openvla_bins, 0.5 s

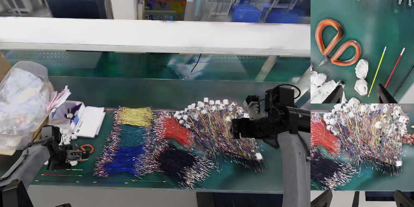R 336 103 615, 1 26 97, 100 3 -2, 92. L -409 270 773, -6 47 88, 14 88 -46, 52. Camera 820, 2 -68 -74

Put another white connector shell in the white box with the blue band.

128 128 128 128 128 128 255 126 145 151 128 128 128 147
